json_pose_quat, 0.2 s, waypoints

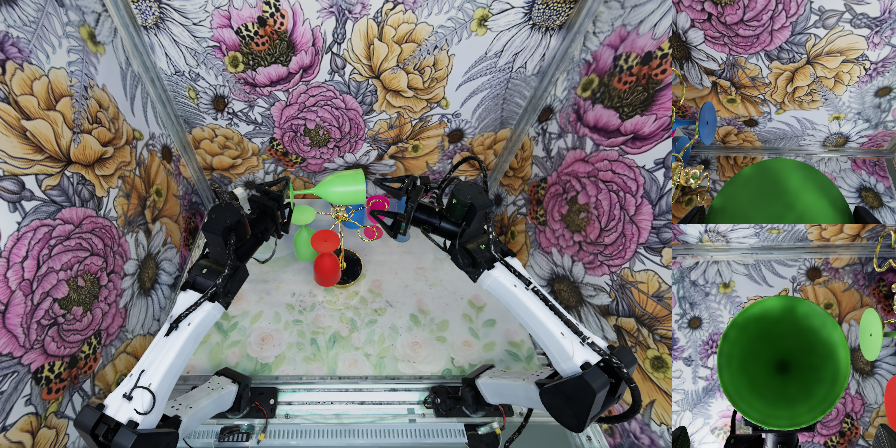R 325 -43 434, 50 87 -1, -1 0 -100, 92. L 341 157 434, 90 -44 -2, 1 -2 100, 74. Camera -128 50 878, 65 0 -76, 0 -100 0
{"right": {"position": [0.325, -0.043, 0.434], "rotation": [0.680, -0.685, 0.188, -0.179], "gripper": 0.092}, "left": {"position": [0.341, 0.157, 0.434], "rotation": [0.593, 0.608, 0.374, 0.372], "gripper": 0.074}}

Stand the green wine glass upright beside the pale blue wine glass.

{"right": {"position": [0.341, -0.023, 0.435], "rotation": [0.676, -0.685, 0.196, -0.191], "gripper": 0.093}, "left": {"rotation": [0.593, 0.609, 0.373, 0.372], "gripper": 0.033}}
